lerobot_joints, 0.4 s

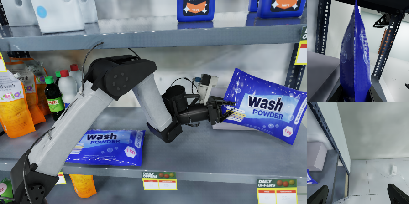R joints -65 92 95 -59 -49 -48, 271 -597 318, 84 -2 -54, -3 -100 -1, 92. L joints -44 141 72 82 38 -22, 334 -163 141, 12 -98 19, -97 -7 23, 32. Camera -242 -2 440, 88 14 -45, 13 -99 -6
{"right_j1.pos": -65.2, "right_j2.pos": 92.0, "right_j3.pos": 95.3, "right_j4.pos": -59.4, "right_j5.pos": -49.2, "right_j6.pos": -47.7, "right_grip.pos": 100, "left_j1.pos": -44.5, "left_j2.pos": 140.9, "left_j3.pos": 72.0, "left_j4.pos": 82.5, "left_j5.pos": 37.6, "left_j6.pos": -22.3, "left_grip.pos": 34}

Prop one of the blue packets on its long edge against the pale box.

{"right_j1.pos": -65.2, "right_j2.pos": 92.0, "right_j3.pos": 95.3, "right_j4.pos": -59.4, "right_j5.pos": -49.2, "right_j6.pos": -47.7, "right_grip.pos": 100, "left_j1.pos": -42.0, "left_j2.pos": 145.2, "left_j3.pos": 74.3, "left_j4.pos": 82.2, "left_j5.pos": 41.5, "left_j6.pos": -14.9, "left_grip.pos": 0}
